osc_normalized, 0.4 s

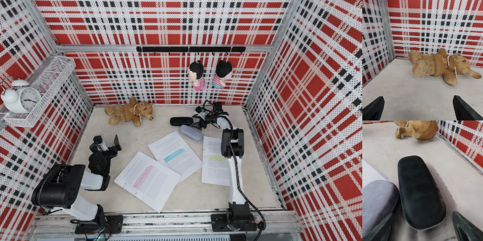R 588 -156 34, 23 88 -41, 97 -26 0, 78. L 375 326 148, 99 17 -4, 17 -98 4, 92. Camera -112 -52 899, 63 -2 -78, -2 -100 1

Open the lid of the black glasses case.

[-0.024, 0.066, -0.158, -0.008, 0.034, -0.007, -0.67, 0.000, 0.000, 0.000, 0.000, 0.000, 0.000, -1.00]
